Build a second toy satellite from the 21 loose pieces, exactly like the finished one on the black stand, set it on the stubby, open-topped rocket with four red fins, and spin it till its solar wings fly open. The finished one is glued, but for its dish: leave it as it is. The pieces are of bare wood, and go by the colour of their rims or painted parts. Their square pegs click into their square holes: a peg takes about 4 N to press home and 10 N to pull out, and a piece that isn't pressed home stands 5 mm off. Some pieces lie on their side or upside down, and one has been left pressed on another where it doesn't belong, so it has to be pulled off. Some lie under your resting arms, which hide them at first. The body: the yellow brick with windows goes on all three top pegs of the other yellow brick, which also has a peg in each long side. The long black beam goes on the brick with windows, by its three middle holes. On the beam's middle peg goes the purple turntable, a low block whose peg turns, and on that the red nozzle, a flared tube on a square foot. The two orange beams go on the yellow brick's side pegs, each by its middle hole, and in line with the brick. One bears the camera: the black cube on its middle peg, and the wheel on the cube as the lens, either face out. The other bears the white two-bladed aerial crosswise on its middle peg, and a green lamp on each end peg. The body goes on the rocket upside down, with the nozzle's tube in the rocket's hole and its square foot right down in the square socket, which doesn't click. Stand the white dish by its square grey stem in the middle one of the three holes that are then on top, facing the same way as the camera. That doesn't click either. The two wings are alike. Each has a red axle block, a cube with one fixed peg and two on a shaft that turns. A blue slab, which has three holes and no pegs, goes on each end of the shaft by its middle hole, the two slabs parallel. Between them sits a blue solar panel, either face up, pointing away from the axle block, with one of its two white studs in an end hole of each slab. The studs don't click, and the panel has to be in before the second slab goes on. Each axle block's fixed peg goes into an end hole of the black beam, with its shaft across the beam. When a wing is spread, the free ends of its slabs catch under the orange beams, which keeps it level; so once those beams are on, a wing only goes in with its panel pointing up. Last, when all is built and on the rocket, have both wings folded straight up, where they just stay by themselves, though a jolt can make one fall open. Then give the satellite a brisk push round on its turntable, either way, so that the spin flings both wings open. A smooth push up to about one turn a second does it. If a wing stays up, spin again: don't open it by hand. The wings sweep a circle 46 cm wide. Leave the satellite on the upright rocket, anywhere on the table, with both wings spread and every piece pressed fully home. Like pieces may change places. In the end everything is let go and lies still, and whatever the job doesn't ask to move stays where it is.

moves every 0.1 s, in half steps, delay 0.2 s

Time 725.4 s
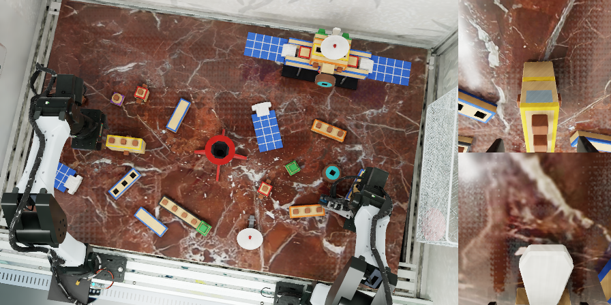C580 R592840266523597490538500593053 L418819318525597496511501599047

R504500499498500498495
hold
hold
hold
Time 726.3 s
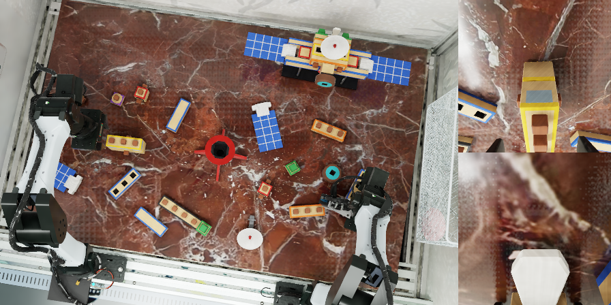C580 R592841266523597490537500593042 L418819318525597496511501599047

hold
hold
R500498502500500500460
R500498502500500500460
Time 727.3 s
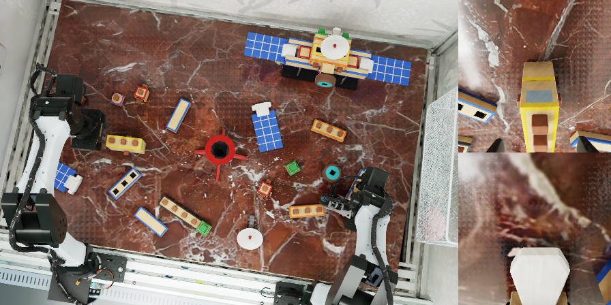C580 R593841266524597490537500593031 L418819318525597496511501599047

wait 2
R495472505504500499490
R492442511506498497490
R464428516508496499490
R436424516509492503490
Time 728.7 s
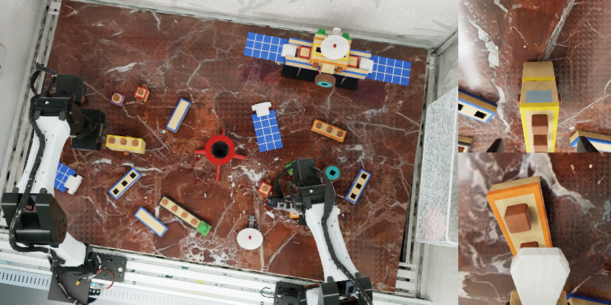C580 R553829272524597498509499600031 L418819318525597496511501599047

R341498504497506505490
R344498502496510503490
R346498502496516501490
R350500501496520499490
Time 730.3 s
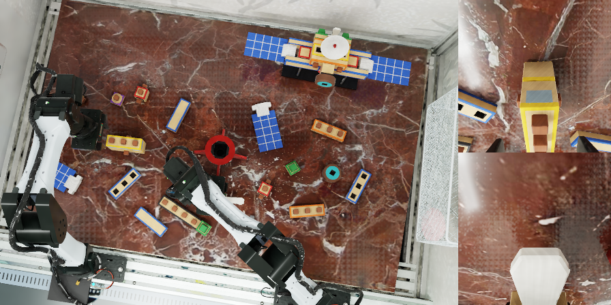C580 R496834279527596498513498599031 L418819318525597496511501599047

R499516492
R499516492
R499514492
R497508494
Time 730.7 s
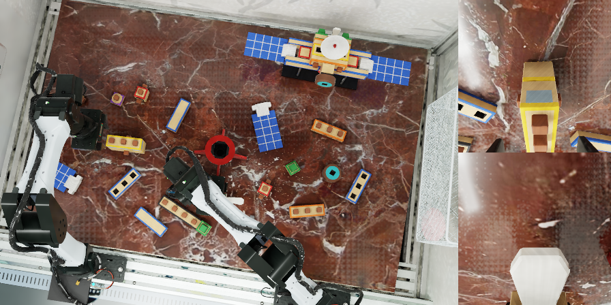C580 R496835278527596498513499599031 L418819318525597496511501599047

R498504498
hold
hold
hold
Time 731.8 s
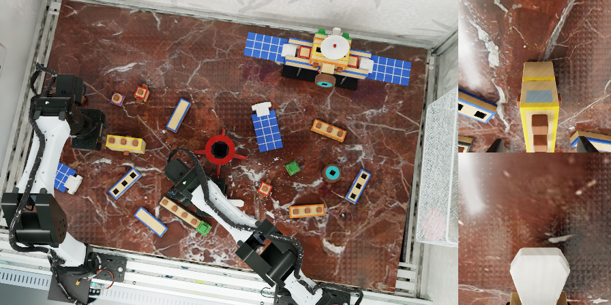C580 R496839278527596496514500599031 L418819318525597496511501599047

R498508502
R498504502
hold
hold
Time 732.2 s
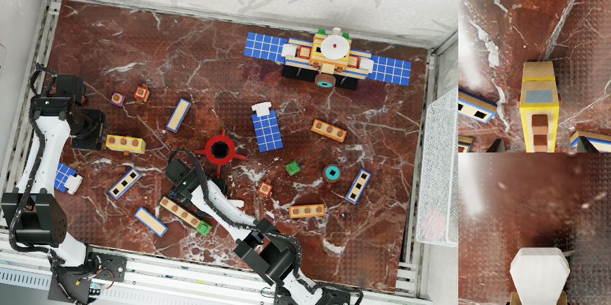C580 R496841278526596496514500599031 L418819318525597496511501599047

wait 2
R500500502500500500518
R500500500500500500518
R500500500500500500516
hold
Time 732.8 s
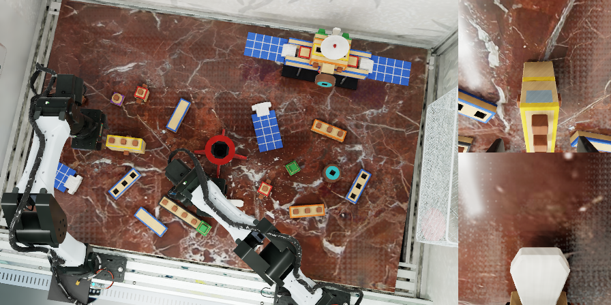C580 R496841278526596496514500599047 L418819318525597496511501599047

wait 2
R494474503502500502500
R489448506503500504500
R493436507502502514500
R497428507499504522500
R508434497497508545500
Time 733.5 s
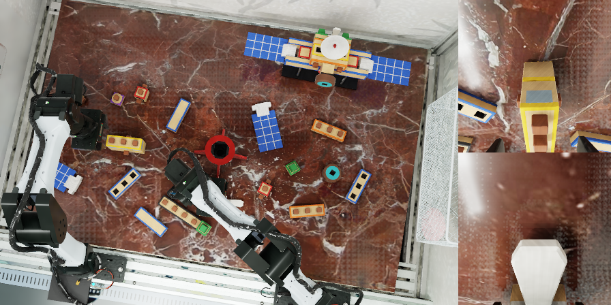C580 R495839278525597497514500599047 L418819318525597496511501599047

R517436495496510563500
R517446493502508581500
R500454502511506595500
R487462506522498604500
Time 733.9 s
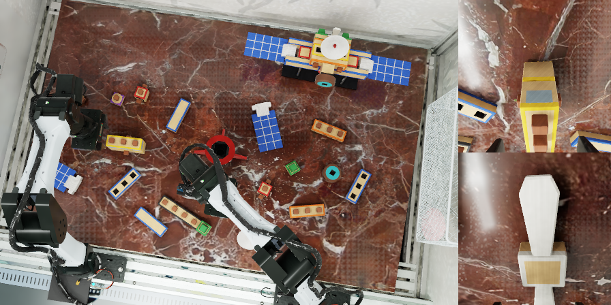C580 R501832276504599491522508597047 L418819318525597496511501599047

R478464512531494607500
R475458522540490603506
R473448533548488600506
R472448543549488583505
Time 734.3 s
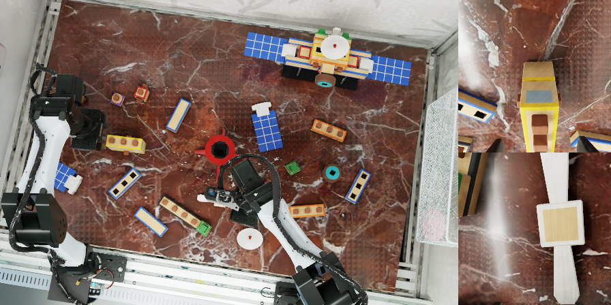C580 R507833271462592495524515596049 L418819318525597496511501599047

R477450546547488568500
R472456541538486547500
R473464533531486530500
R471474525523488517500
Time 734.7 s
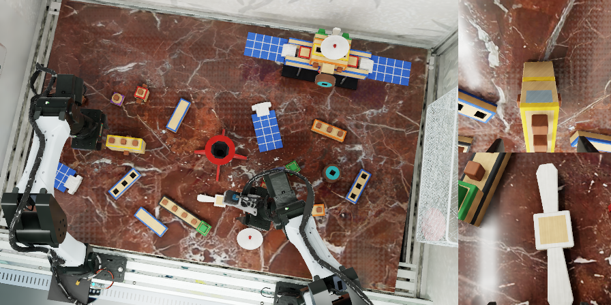C580 R508833273436576507521509597054 L418819318525597496511501599047

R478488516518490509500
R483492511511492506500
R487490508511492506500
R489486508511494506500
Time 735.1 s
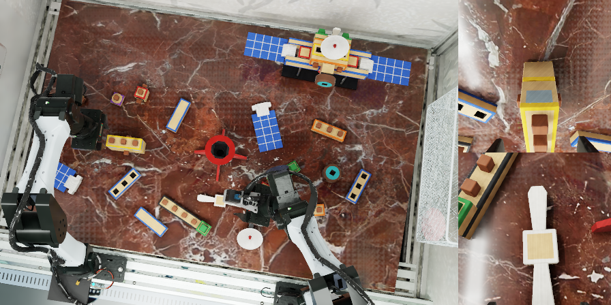C580 R506832275433573509518504598054 L418819318525597496511501599047

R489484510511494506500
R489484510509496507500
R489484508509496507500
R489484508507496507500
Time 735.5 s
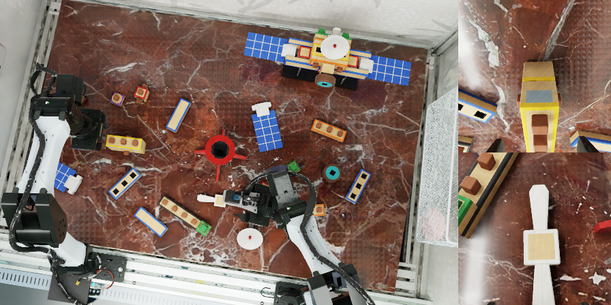C580 R506832276432573509517503599054 L418819318525597496511501599047

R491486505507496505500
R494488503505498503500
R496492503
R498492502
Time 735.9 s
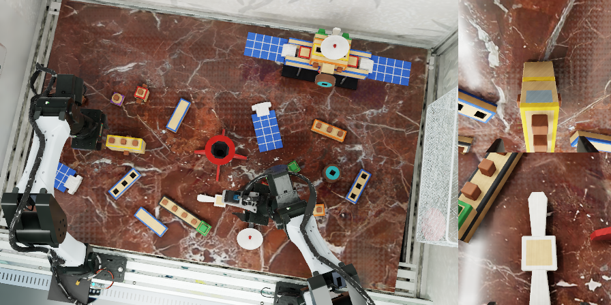C580 R505831276431571510515501599054 L418819318525597496511501599047

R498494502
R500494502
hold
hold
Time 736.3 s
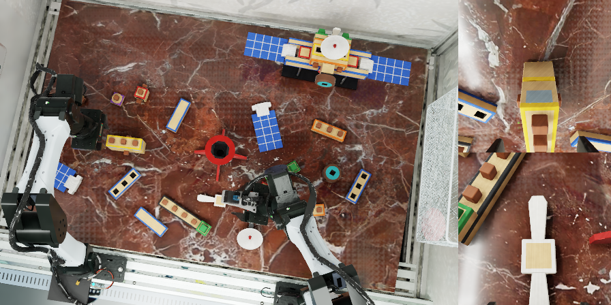C580 R504831276430571510515500599054 L418819318525597496511501599047

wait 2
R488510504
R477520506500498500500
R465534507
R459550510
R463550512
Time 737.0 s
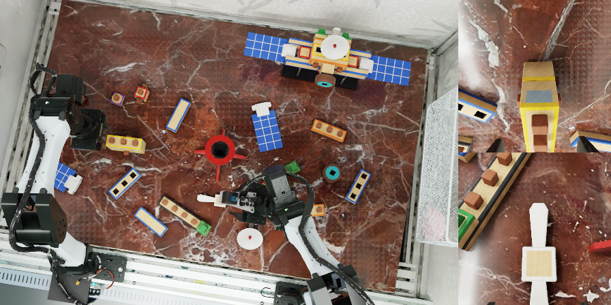C580 R501831276429570509512499599054 L418819318525597496511501599047

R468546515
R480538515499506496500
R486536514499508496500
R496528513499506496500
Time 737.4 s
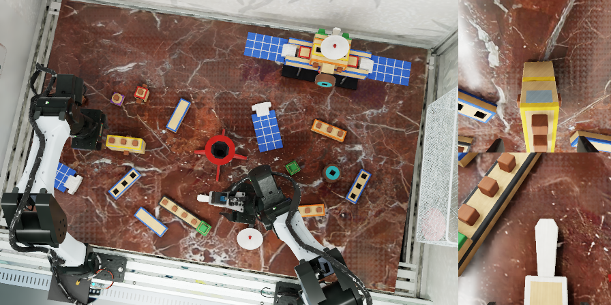C580 R495836277428569508511500599054 L418819318525597496511501599047

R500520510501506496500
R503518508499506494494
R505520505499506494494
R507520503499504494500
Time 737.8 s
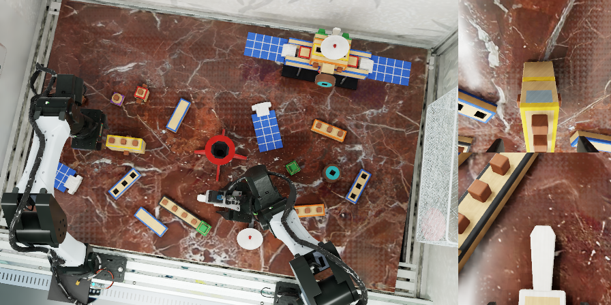C580 R493838278428569509512500599052 L418819318525597496511501599047

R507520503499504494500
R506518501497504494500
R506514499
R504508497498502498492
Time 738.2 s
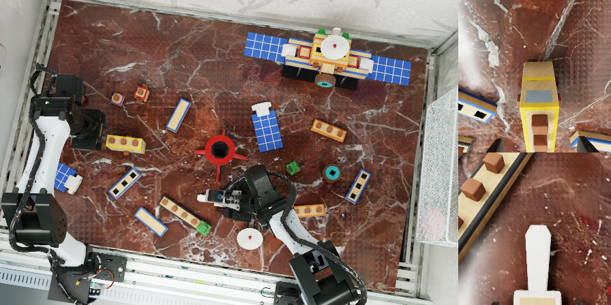C580 R494839278429570510513499599049 L418819318525597496511501599047

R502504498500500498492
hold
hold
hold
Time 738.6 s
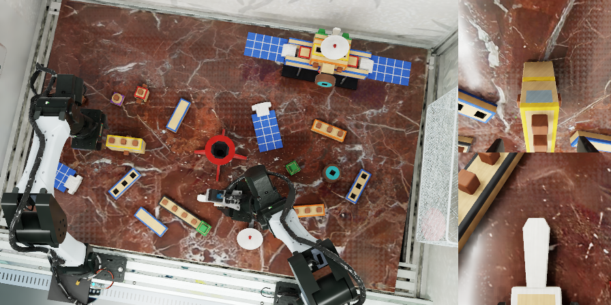C580 R494840278430571510514500599041 L418819318525597496511501599047

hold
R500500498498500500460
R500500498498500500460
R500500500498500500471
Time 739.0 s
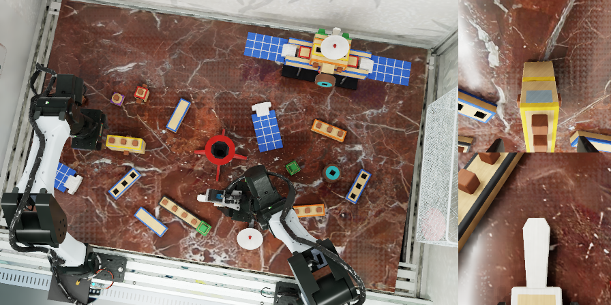C580 R494840278430571510514500599030 L418819318525597496511501599047

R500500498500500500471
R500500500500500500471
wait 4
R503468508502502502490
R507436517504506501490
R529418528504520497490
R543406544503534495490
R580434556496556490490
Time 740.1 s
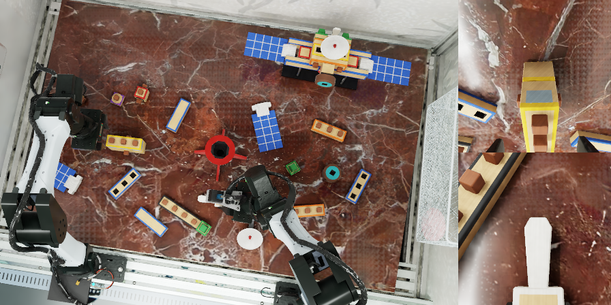C580 R495836278431571511515500599030 L418819318525597496511501599047

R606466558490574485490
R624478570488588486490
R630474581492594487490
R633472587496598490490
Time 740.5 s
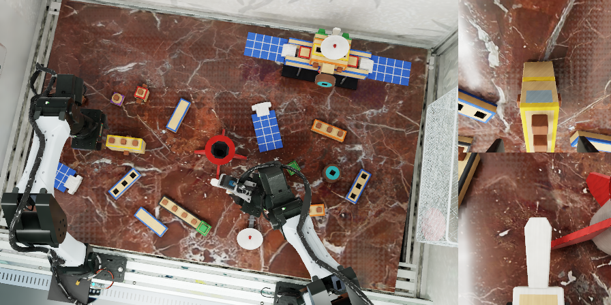C580 R507827288441575530545500589030 L418819318525597496511501599047

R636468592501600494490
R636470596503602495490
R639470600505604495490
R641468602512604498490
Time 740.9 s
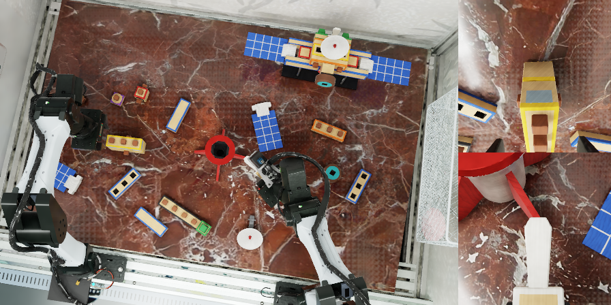C580 R527827298465580548581500559030 L418819318525597496511501599047

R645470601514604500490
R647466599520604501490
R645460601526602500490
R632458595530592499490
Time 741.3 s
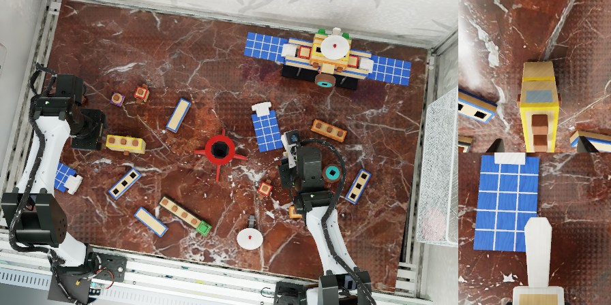C580 R547827310493581558599499514030 L418819318525597496511501599047

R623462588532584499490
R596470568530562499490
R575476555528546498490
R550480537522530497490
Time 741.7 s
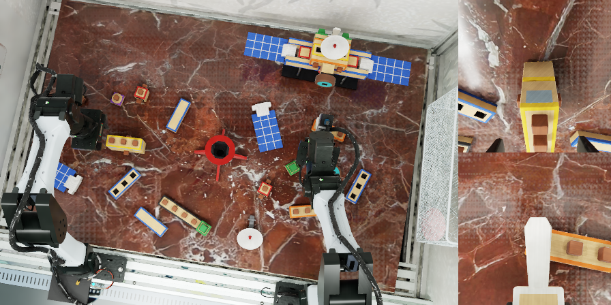C580 R563827321518577562597498474030 L418819318525597496511501599047

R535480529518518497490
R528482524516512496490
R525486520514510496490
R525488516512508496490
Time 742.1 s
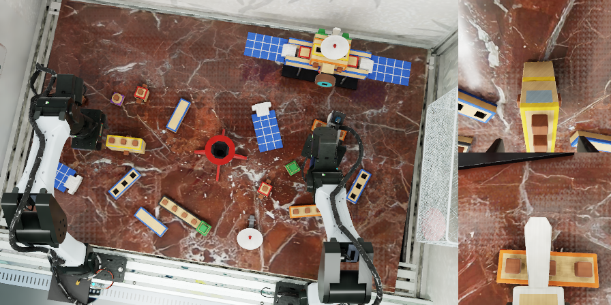C580 R567828323523575562594500466030 L418819318525597496511501599047

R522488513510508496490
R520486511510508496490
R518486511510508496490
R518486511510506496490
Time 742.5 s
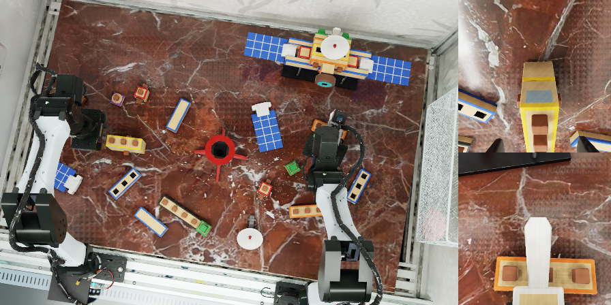C580 R568828324524574563594500465030 L418819318525597496511501599047

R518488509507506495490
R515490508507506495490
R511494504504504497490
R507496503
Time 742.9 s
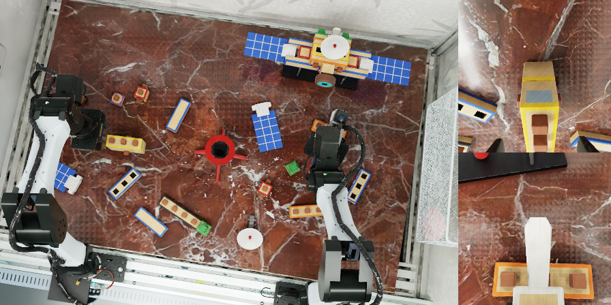C580 R569827325526572565593500463030 L418819318525597496511501599047

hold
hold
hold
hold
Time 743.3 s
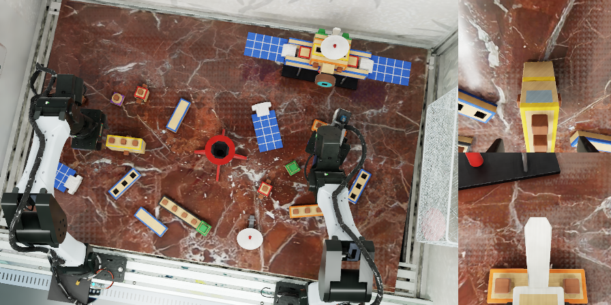C580 R570826325527571565592500462030 L418819318525597496511501599047

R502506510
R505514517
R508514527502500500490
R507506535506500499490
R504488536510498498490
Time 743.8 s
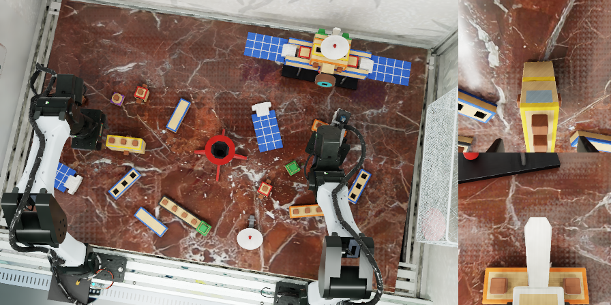C580 R571831325527573563592499461030 L418819318525597496511501599047

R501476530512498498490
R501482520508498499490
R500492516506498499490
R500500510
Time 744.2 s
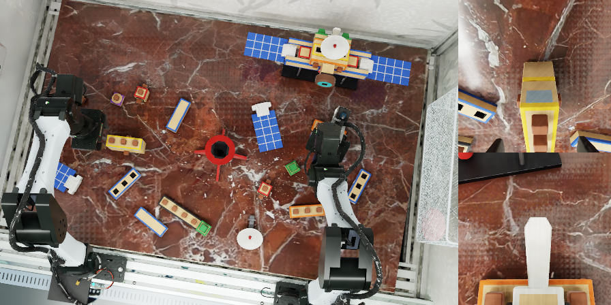C580 R571831328528572564592499461030 L418819318525597496511501599047

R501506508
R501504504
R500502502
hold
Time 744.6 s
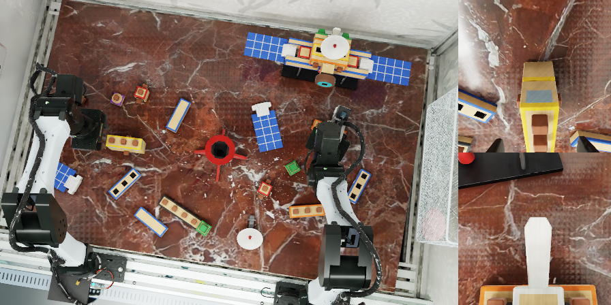C580 R572832329528571565592500461030 L418819318525597496511501599047

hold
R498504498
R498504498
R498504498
